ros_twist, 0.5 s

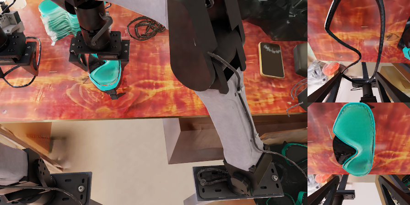R 289 92 106, 0 1 -100, -2 -100 -1, 92. L 257 292 132, -1 0 -100, 3 -100 0, 79. Camera -81 -2 558, 49 -6 -87, -6 -100 3

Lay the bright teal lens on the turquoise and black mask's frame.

right_twist: {linear: {x: -0.047, y: -0.116, z: 0.010}, angular: {x: 0.00, y: 0.00, z: 0.00}}
right_gripper: {position: 0.092}
left_twist: {linear: {x: 0.015, y: -0.088, z: -0.004}, angular: {x: 0.00, y: 0.00, z: -0.02}}
left_gripper: {position: 0.074}
